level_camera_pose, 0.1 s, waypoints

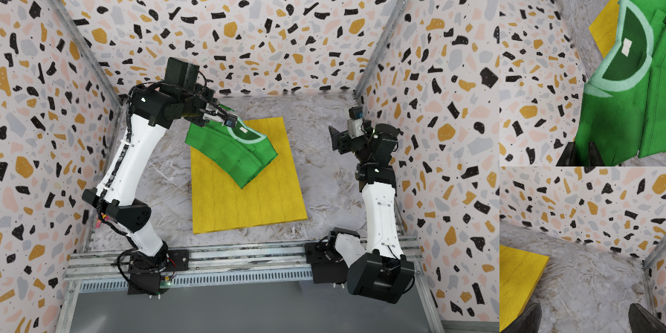R 299 669 527, -24 29 93, 94 -16 29, 74. L -97 579 530, 41 67 62, -33 74 -58, 12. Camera 960, 0 87 49, 100 -1 0
R575667382476529593594484529074 L476645383541567562467574442012

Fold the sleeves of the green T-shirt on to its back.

R562650364445534577578489561066 L481625380558539571466591478000
